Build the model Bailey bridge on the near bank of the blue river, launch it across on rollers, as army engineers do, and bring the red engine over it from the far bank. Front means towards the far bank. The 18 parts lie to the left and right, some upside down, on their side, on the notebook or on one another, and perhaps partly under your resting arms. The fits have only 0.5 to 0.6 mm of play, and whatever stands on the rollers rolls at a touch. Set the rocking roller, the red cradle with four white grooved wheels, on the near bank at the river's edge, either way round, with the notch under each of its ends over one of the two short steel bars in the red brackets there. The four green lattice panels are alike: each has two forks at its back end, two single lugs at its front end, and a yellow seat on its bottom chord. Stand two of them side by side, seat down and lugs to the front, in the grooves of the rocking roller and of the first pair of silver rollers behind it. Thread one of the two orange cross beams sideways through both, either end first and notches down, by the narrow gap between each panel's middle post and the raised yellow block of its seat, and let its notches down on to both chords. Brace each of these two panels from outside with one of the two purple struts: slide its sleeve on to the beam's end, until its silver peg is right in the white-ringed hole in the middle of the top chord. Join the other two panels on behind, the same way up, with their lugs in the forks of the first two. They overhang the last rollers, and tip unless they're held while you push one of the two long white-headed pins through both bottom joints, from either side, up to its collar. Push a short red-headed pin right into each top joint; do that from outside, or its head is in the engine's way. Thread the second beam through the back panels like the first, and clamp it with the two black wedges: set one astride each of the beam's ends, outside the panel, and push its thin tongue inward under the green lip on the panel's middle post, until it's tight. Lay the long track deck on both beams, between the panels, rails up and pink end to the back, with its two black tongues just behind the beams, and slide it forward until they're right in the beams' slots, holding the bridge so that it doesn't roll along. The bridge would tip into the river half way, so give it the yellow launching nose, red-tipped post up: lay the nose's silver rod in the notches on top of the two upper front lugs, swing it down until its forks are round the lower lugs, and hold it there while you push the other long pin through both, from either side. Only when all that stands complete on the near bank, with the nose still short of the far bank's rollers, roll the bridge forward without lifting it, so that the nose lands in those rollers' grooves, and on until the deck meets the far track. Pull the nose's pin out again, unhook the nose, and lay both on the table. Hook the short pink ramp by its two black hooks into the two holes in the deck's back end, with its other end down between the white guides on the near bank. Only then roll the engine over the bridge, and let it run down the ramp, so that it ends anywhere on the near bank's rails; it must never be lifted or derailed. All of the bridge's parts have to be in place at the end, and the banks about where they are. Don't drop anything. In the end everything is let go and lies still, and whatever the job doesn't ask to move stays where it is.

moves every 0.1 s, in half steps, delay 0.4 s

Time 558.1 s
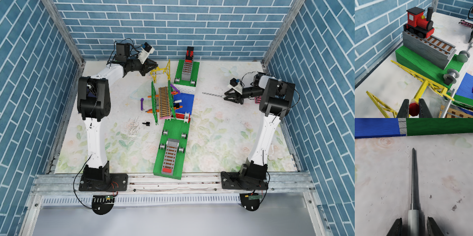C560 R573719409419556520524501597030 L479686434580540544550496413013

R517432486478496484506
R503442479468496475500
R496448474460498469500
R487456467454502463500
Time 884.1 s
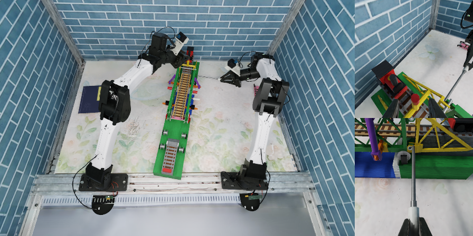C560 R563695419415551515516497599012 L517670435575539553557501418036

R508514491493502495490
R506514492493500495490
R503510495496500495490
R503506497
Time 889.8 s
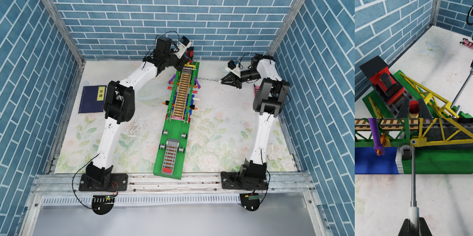C560 R564697418416553514516501599012 L521677437575541552557499418012

L504452510516500494490
L504446510523500493490
L505442512530498492490
L504436510536498490490
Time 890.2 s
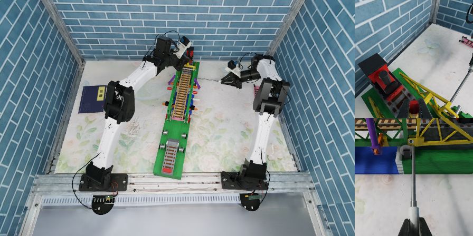C560 R564697418416553514516501599012 L521677436574543551557498418012

L505432512543498489490
L505430512542500490490
L505430512540500491490
L504422507534500494490
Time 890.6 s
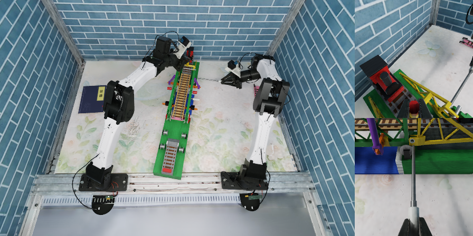C560 R564697418416553514516501599012 L520677436575541552557501418012

L503418503527500495490
L503408503523498496490
L505402503522498494490
L507406505519500494490
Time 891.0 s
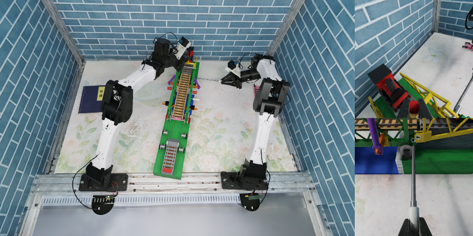C560 R564697418416553514516501599012 L520673436576533557557509418012

L505412503519500494490
L504430502516500497490
L503448500513500497490
L503458503511500498490
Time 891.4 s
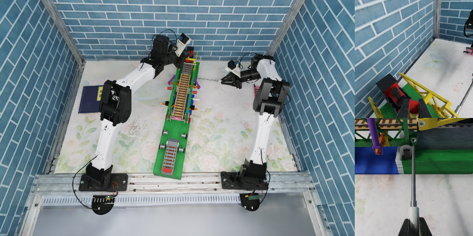C560 R564697418416553514516501599012 L520666436576528558557514419012

L503460503510500496490
L503458503510498496490
L503458503510498496490
L503462503510498496490
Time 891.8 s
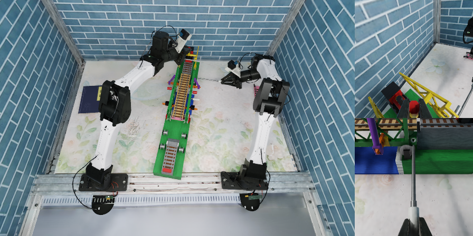C560 R564697418416553514516501599012 L520661437576526559557515419012

L503472500509500498490
L503482500506500498490
L501488502
L501494502
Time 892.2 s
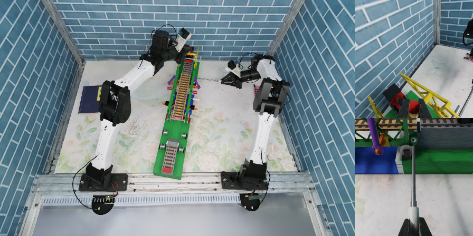C560 R564697418416553514516501599012 L521659437576525560557516420012

L500496500
hold
hold
hold
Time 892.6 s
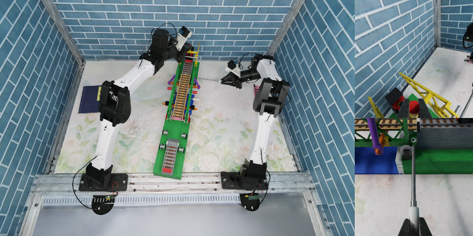C560 R564697418416553514516501599012 L521657437577523560557518420012

L500506500
L500508500
L500510500
L500508500
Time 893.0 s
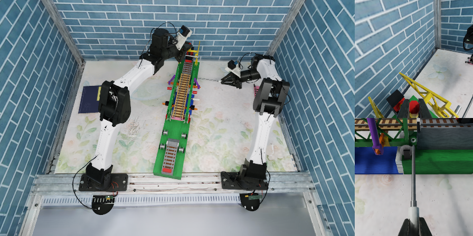C560 R564697418416553514516501599012 L521655437577521560558519420012

L500510500
R506500498502502499490 L499498498
R513502497505504496490 L495488497501500502490
R528512486505508493490 L488460492506500498490
R544510480509510492490 L482432489510498496490
R548502479512510489490 L473412484513498494490
R548496485516510488490 L466406485513498494490
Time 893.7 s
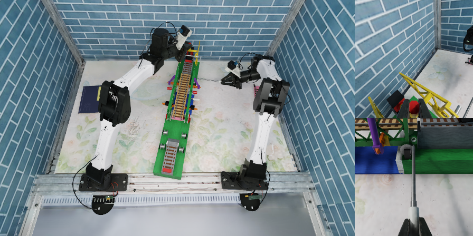C560 R564699417416553513516502599012 L521655437577521561558519420012

R533488495518506487490 L471438491509498498490
R521492500515504487490 L459454499506496498490
R515496505515502487490 L446462505504492499490
R512490505512502487490 L450478507503494500490
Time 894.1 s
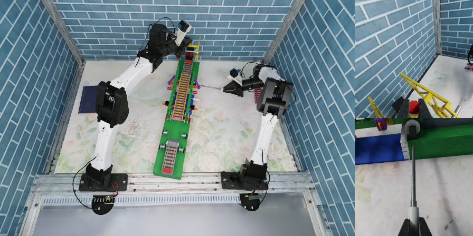C560 R569707411416552514522508597012 L520644434577515562558522422012

R514490507512502487490 L436478508501492502490
R515490511514500488490 L426482509501492502490
R513484512512500489490 L441496509
R512488511509500489490 L433512511497496505490
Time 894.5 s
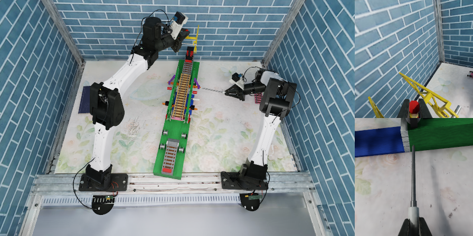C560 R571711409417553517524506597012 L515634433576510564560524424012

R509496508508500491490 L428524512495496507490
R509498508508500491490 L443530508492498507490
R508500503505500490490 L434536510492498507490
R508502503503500492490 L432542507490498506490
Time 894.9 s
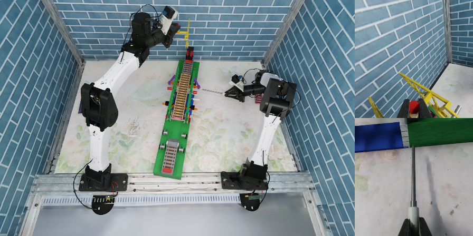C560 R572713409417553518524504597012 L505629434573508568565526428012

R508500503503500492490 L446540502490500506490
R508500503503500492490 L440546502490500506490
R507500502503500492490 L438554499487502506490
R507500502502500493490 L451550495488504505490
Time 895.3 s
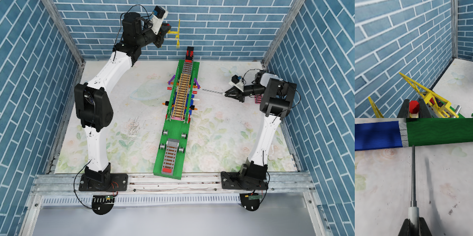C560 R572714409418553519524503597012 L495631436570511570566526430012

R507498502502500493490 L445554495487502506490
R508496503503500492490 L444560491486502505490
R508496503502500493490 L455552489486504505490
R505494503502500493490 L450558488486504505490
